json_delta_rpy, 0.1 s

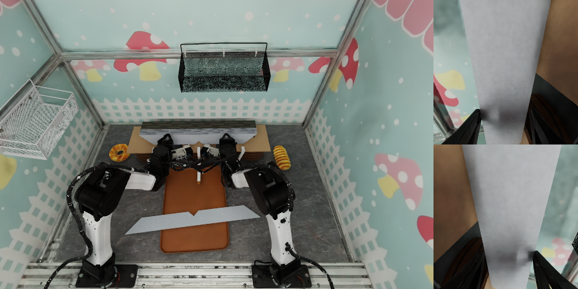R 531 -122 120, 98 1 -19, 19 1 98, 59. L 523 144 120, 98 3 -18, -18 0 -98, 59. Camera -119 -75 894, 63 0 -78, 0 -100 0

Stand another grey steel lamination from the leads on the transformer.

{"right": {"grip": 0.59}, "left": {"grip": 0.59}}
